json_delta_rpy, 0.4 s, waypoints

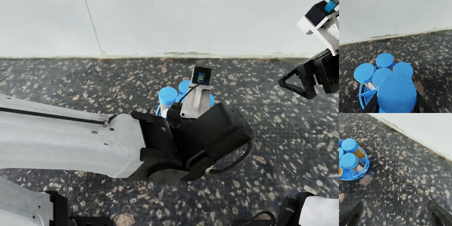R 285 -264 197, 54 39 -75, 58 -82 -1, 94. L 230 -50 143, 88 -15 -44, -19 -98 -3, 47. Camera -78 -1 547, 59 2 -81, 2 -100 -1

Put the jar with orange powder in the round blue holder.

{"right": {"position": {"x": 0.2, "y": 0.1, "z": 0.1}, "rotation": {"roll": 0.0, "pitch": 0.1, "yaw": 0.1}}, "left": {"position": {"x": 5.2, "y": -3.2, "z": -1.3}, "rotation": {"roll": -1.7, "pitch": -3.0, "yaw": 0.2}, "grip": 0.03}}
